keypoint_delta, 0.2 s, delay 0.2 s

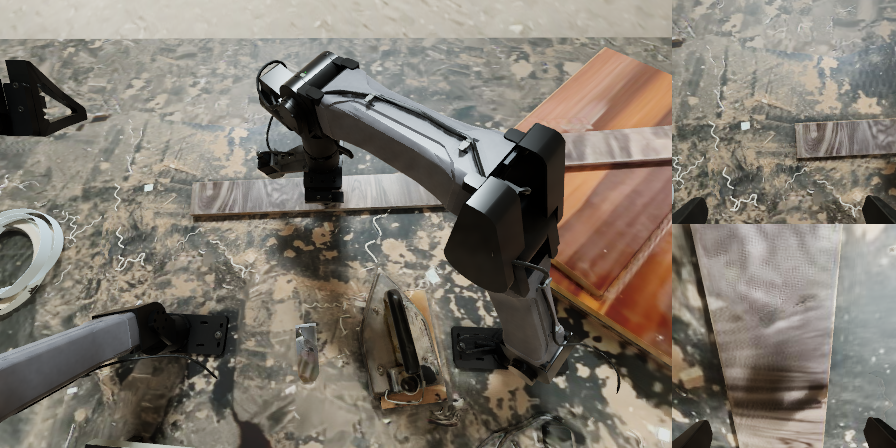R -37 505 245, -2 100 2, 0 -2 100, 92. L -362 259 220, 2 88 48, 100 -1 -2, 92. Camera 566, -3 96 29, 100 3 0

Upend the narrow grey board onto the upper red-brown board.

R498512498511498495505503495
